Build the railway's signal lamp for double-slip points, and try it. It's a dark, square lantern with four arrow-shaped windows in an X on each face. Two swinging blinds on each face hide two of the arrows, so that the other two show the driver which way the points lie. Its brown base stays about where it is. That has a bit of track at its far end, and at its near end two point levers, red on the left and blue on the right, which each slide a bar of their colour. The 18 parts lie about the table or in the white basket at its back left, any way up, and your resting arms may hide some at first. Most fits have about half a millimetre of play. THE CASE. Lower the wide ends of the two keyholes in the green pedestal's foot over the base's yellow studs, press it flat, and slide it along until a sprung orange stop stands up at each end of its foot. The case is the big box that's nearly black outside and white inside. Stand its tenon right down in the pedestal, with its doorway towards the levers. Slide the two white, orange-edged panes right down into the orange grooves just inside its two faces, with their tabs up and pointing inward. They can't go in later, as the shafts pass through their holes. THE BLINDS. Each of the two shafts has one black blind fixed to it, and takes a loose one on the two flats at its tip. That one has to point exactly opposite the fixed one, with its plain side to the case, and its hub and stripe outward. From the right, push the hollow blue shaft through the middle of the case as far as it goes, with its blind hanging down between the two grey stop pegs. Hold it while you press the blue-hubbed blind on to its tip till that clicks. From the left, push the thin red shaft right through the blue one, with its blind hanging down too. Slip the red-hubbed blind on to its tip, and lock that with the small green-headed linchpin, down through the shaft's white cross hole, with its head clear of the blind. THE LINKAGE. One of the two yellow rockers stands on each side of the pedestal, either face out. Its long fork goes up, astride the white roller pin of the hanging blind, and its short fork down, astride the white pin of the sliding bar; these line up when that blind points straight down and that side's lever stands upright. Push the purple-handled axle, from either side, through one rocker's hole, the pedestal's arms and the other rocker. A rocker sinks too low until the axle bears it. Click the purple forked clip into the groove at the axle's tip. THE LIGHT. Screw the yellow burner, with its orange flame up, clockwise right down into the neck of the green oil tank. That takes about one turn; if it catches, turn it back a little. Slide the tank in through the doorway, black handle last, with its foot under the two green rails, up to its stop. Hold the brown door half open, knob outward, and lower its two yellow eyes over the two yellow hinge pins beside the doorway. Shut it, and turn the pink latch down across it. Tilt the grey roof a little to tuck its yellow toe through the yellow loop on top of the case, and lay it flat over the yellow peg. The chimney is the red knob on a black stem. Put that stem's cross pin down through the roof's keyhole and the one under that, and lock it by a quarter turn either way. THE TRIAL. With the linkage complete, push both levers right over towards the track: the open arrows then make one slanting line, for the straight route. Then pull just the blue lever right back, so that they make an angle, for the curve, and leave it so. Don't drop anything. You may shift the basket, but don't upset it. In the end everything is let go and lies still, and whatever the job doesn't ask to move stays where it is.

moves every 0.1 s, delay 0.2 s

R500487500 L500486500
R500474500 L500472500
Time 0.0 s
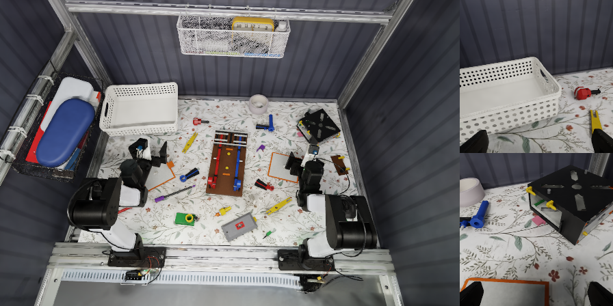C562 R582727370514538591598507482092 L431714378516507598598509483092

R504460492500502501500 L502455489499503500500
R508452486500504501500 L504444480498506500500
R510470478495507503500 L507464468493510499500
R511493475490511504500 L510490461487514499500
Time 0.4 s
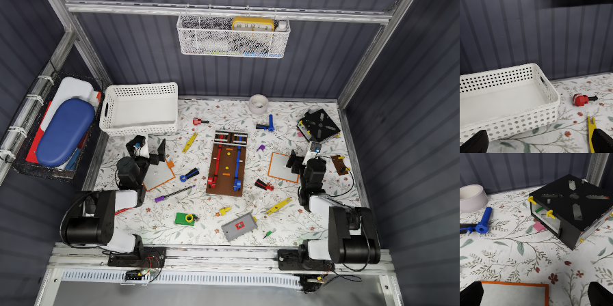C562 R582716369514535593598508483092 L432700375518503598598509482092

R514510473486514505500 L513514458482517500500
R512512479488512504500 L513524469483514500500
R513506479490513504500 L516525465484516499500
R512501479492514505500 L516525461485517499500
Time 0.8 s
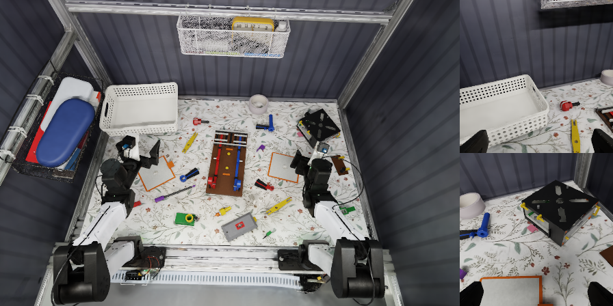C562 R585714361520544588596510473092 L432691364527508596596508472092

R513498477493516505500 L516519454486518499500
R516500471492519506500 L518514453488519499500
R519503466490522507500 L520516454487519498500
R522506461488524507484 L517516467488515498500
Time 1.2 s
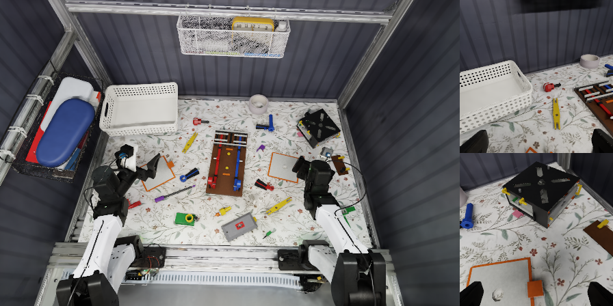C562 R588716354529553580590513458092 L434695351540518590591505458092

R523507459487525507484 L514511480492511498500
R523509457486526507474 L511504490496508499500
R523510456486526507483 L506499495499505499500
R523510455486526507475 L504495497500504500500
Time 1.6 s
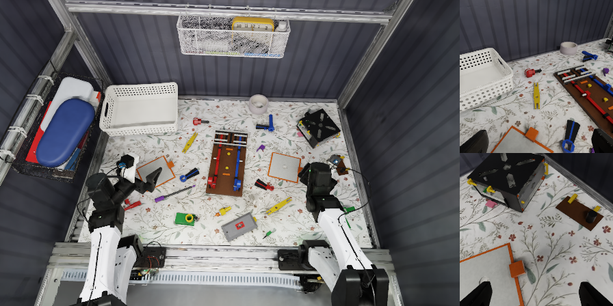C562 R593718343539564566578515439065 L437699344548525584587500451092

R522509454487526507484 L502494498501503500500
R523508453487526506491 L502493499502502500500
R522508453487526506500 L501495500
R522508453487525506500 L501496500
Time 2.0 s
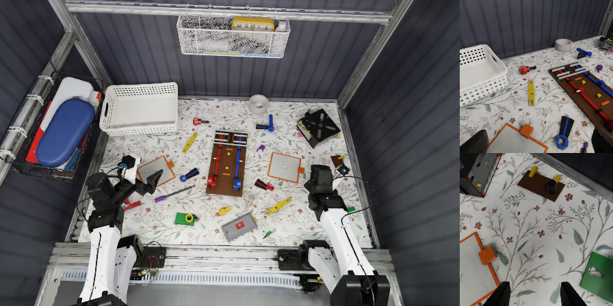C562 R597722333545575549563513424045 L438698344550525583586499449092

R521507455487525506500 L500497501
R515504466490518503500 L500497501
R511504470491515503500 L499497501
R510504473491513503500 L499497501
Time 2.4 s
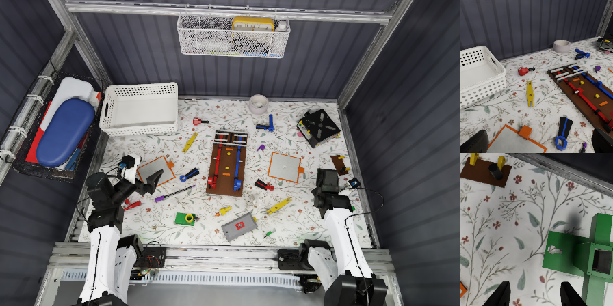C562 R603725321548582529542507410045 L438698343551525583585499448092

R511504474492513503500 L499497501
R508503478493511503500
R506503484495506502500
R505504488496503501500
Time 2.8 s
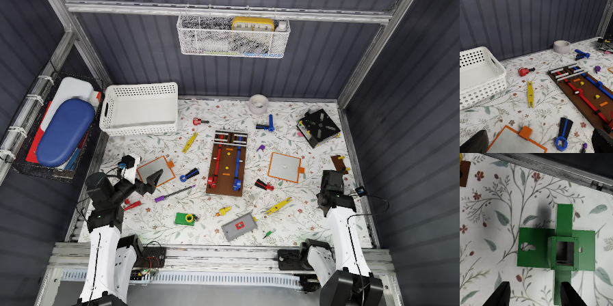C562 R606727315548586518531503405045 L438697344550524583585500448092

R506505490497501501500
R505507491
R505509491
R504509492
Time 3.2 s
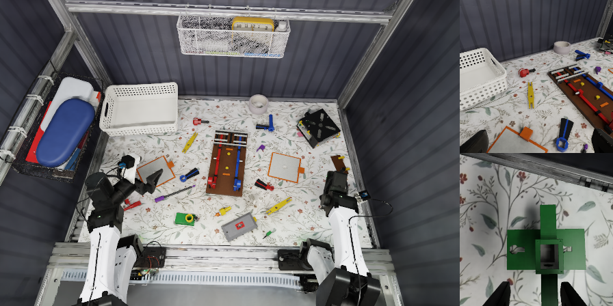C562 R608728313547587515527502404045 L438697344550524583585500448092

R503506494
R502504495
R501502496
R500502495
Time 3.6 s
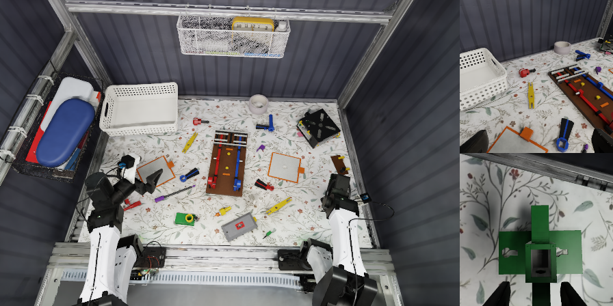C562 R608730312547587515528502404045 L438697344550524583586500448092

R500502495
R500502495
R500501495
R500501496
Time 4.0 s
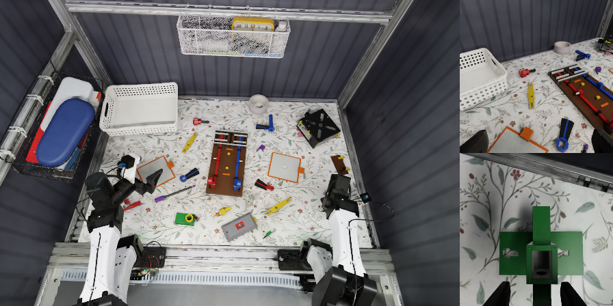C562 R608730312547587516529502404045 L438697344550524583586500448092

R500500497
R500501496
R500501497
R501500498
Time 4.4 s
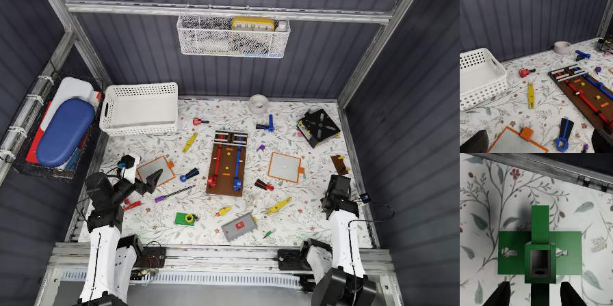C562 R608730311547587515529501404045 L438697344550524583586500448092

hold
hold
hold
hold
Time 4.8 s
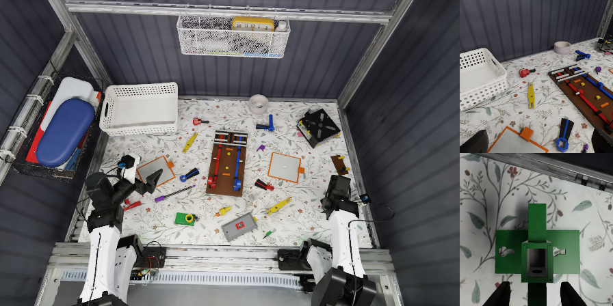C562 R608730311547587514529500404045 L438697344550524583586500448092

R506507502500501498500
R511514503
R511514503
R511512506
R510509511503499498500
R509510511503499498500
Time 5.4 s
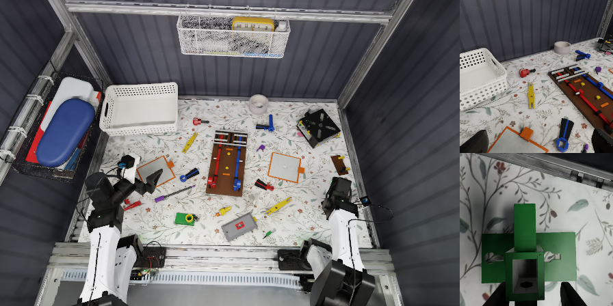C562 R611735310548587511527498404045 L438697344550524583586500448092

R506507509503499499500
R505505509503499499500
R505505509503499499500
R505508508
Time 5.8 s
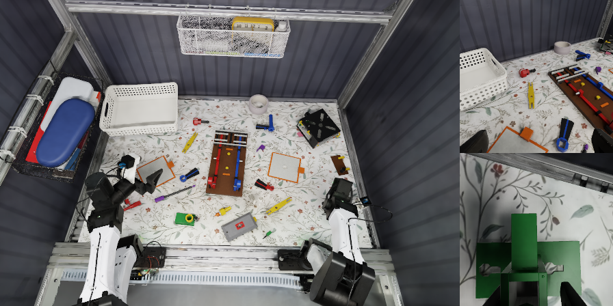C562 R613738311549586512527498404045 L438697344550524583586500448092

R505509507
R505507507503499500500
R503504508503499501500
R501503508503499501500
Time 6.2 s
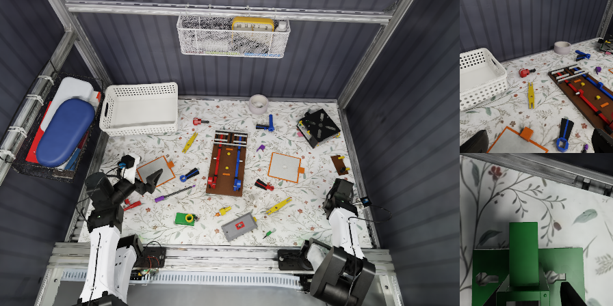C562 R615740311549586511527497404045 L438697344550524583586500448092

R499502507503498501500
R499501507503498501500
R499501506503499501500
R499501506503499501500
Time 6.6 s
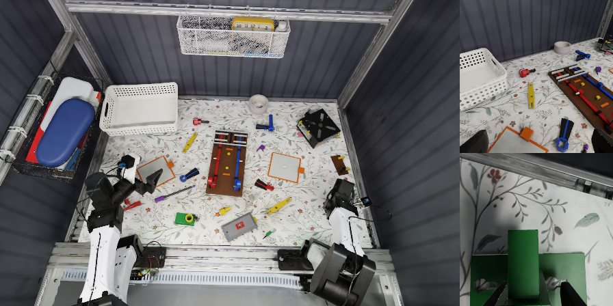C562 R615740311550586511527497404045 L438697344550524583586500448092

R499501505
R499501503
hold
hold
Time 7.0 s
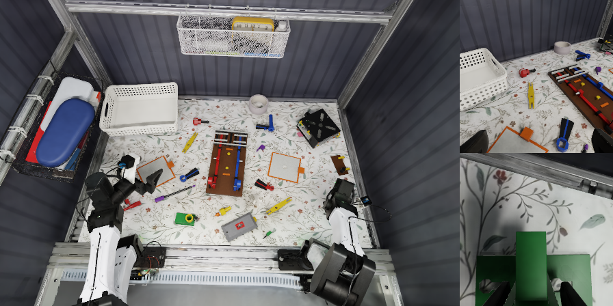C562 R615740312549586514528500404045 L438697344550524583586500448092

hold
hold
hold
R500500499499500500480
R500500499499500500480
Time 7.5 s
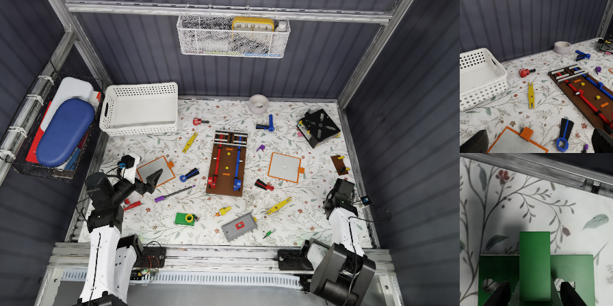C562 R615740313549586514528500404045 L438697344550524583586500448092

R500500499500500500465
R500500500500500500475
R500500500500500500475
R500500500500500500476
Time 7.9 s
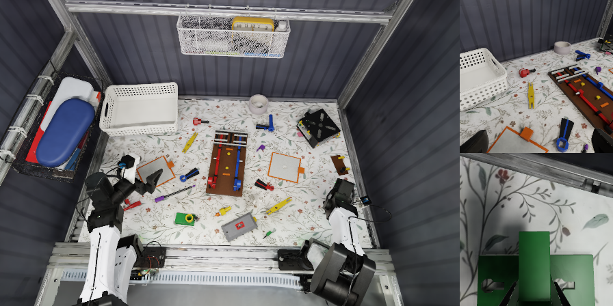C562 R615741313549586514528500404026 L438697344550524583586500448092

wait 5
R496487502
R492474504500498500490
R483468510500491500490
R477465517502484499490
R472470519502479499490
R470475519501476500490
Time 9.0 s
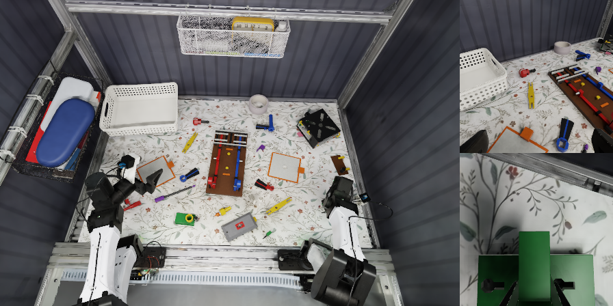C562 R609734315546587519539499408026 L438697344550524583586500448092

R469477520500475500490
R468476523501474499490
R467476525502473499490
R467477526503473499490
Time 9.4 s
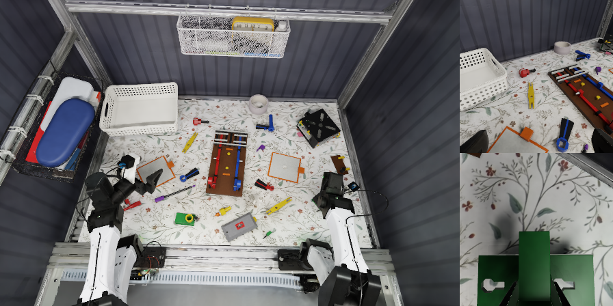C562 R599730321539588528562498422026 L438697344550524583586500448092

R466479526504474500490
R465480527504473500490
R464482527504473500490
R463483529504473500490
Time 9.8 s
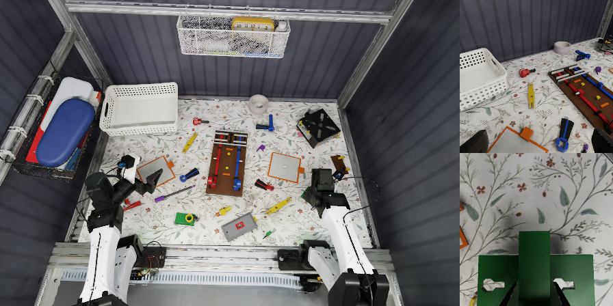C562 R589727326530588537581497442026 L438697344550524583586500448092

R462483531505472501490
R461482533506472501490
R460482534507472502490
R458483535507471502490
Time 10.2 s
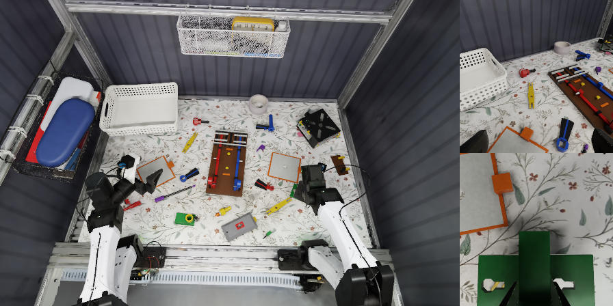C562 R578727332518589541594496467026 L438697344550524583586500448092

R457483535507471502490
R456484535507471503490
R455483535508471503490
R455484534508470504490
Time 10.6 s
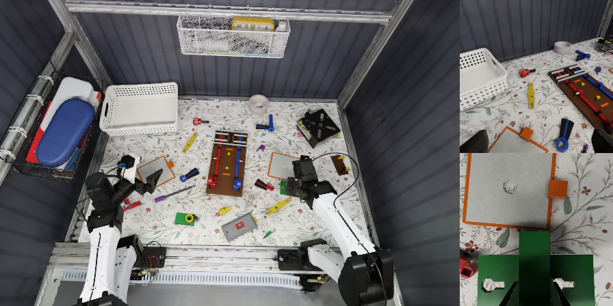C562 R567727338505590543600497494026 L438697344550524583586500448092

R454484534508470504490
R453484534508470504490
R452484534508469504490
R451484533508469505490
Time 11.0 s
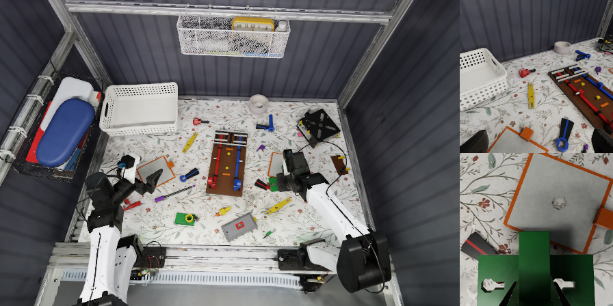C562 R557728345493590543598498521026 L438697344550524583586500448092

R451484532507469505490
R450484531507469505490
R449484530507468505490
R449484529507468505490
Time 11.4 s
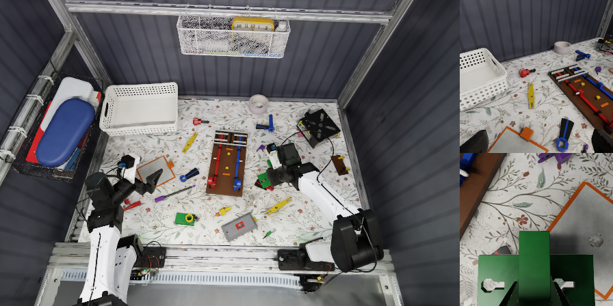C562 R547728351481590539590499544026 L438697344550524583586500448092

R450485527506468505490
R450485525506468505490
R450486522504468505490
R451488518503468505490
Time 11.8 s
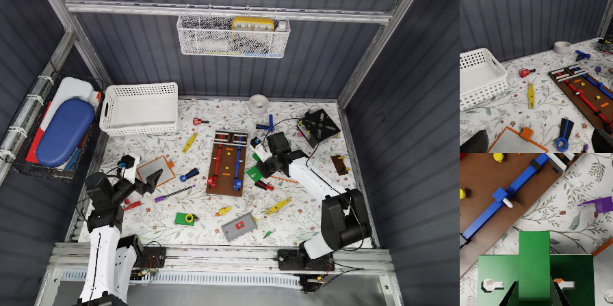C562 R534728361469589533571499571026 L438697344550524583586500448092

R451488516502468505490
R452489514501468504490
R451488511501468504490
R452488509500468504490
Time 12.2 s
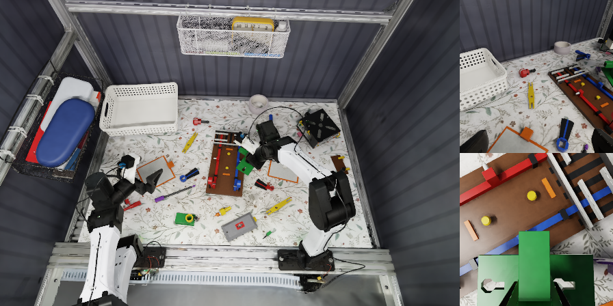C562 R523727367461589525551499586026 L438697344550524583586500448092

R465489501500476504490
R469492499499478504490
R472495497498480504490
R469495501498481504490
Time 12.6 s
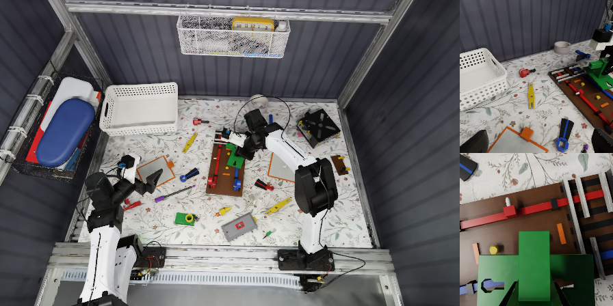C562 R514726371456588515529498596026 L438697344550524583586500448092

R473496499498484504490
R480499494498489504490
R486500493498492504490
R488501495498495505490
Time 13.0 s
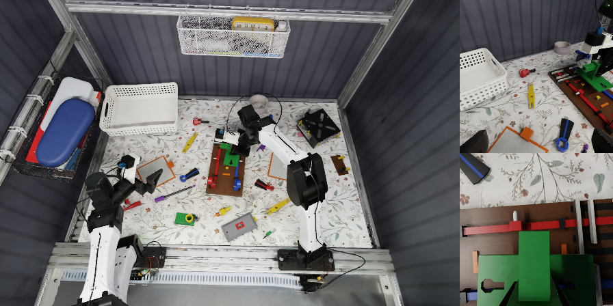C562 R508728374455589509515498599026 L438697344550524583586500448092

R487504496498496505490
R487506496498496505490
R487507497499496505490
R487507496499496505490
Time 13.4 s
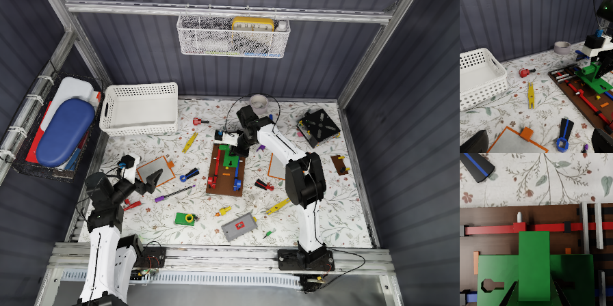C562 R508729374454589508514498599026 L438697344550524583586500448092

R487505496498497504490
R487502496498497504490
R488500496498497505490
R488497497499497505490
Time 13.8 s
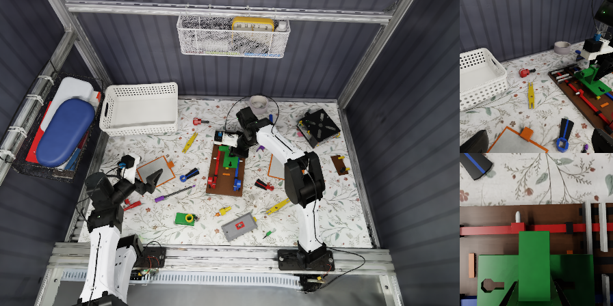C562 R507732373455589507513499599026 L438697344550524583586500448092

R488496497499497505490
R488496497499497505490
R490496497499498504490
R492496499500498503490
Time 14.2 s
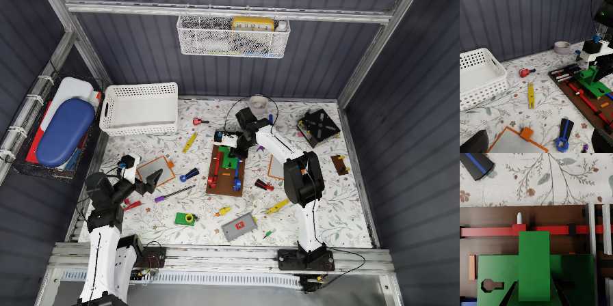C562 R506732373453588506512500599026 L438697344550524583586500448092

R495496501
R497496503
R499497503
R500498502
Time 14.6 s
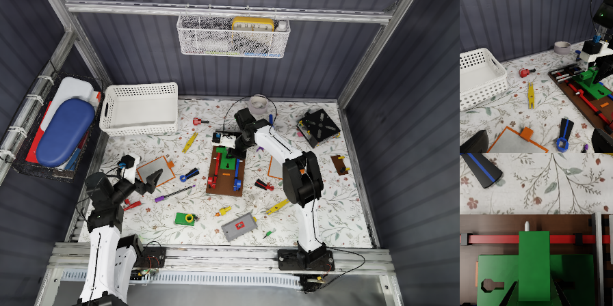C562 R504731372451587505510501599026 L438697344550524583586500448092

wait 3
R502502501500501500490
R503505502
R503506502
R503508501
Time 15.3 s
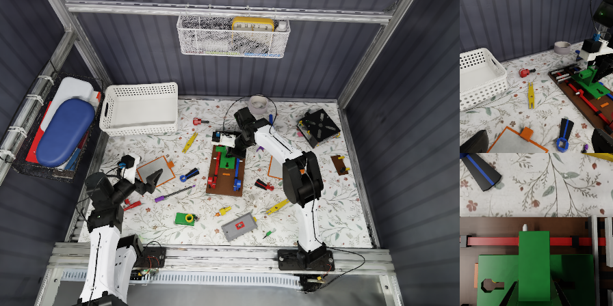C562 R504731373450587505510500599026 L438697344550524583586500448092

R503510500
R504511499
R505512498
R505513497
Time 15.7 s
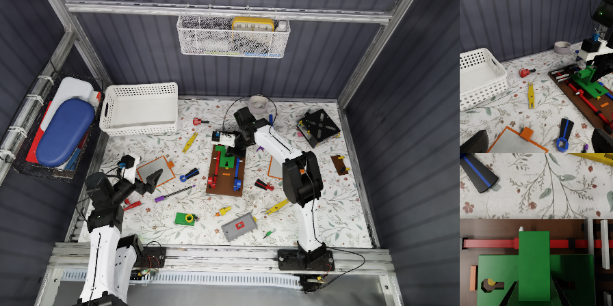C562 R504731374450586506510499599026 L438697344550524583586500448092

R505512496
R505511496497501499490
R505510496
R505510496
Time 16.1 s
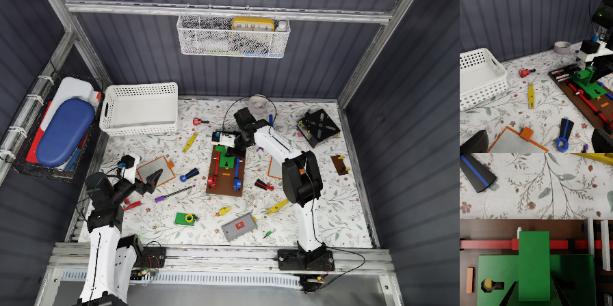C562 R503732374450586507510498599026 L438697344550524583586500448092

R505509496
R504508496
R502504498
hold
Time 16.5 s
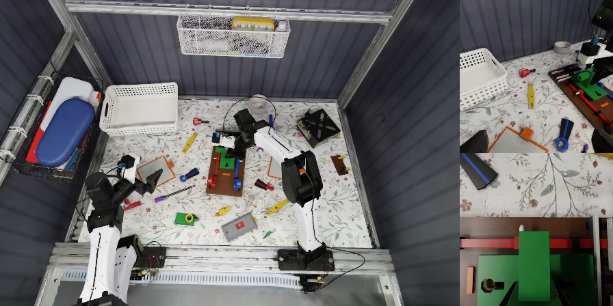C562 R504734373450587505510500599026 L438697344550524583586500448092

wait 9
R500502500
R500504500
R500505498
R500506497500501499490
R499505498
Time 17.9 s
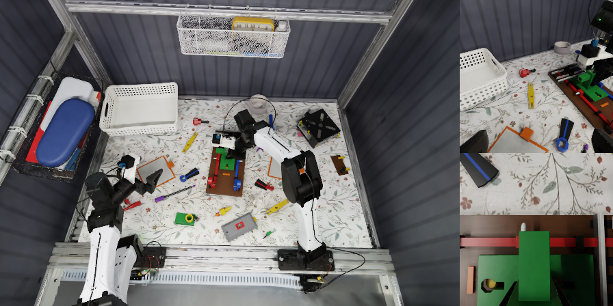C562 R504735373450587505510500599026 L438697344550524583586500448092

R498503498500502499490
R500501500
R502500502
R503500502
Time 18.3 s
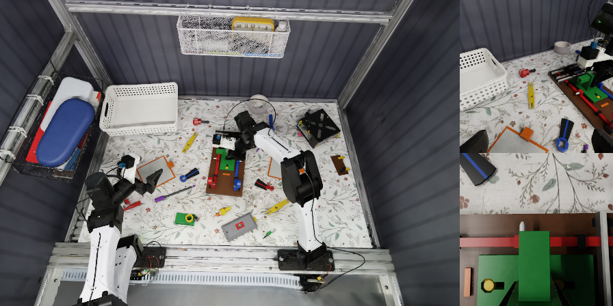C562 R504736373450586505512501599026 L438697344550524583586500448092

R503500502500499499490
R502500500
R502500499
R501500497500497499490
R499499496500497499490
R498499496500497499490
R497499497
R499499499
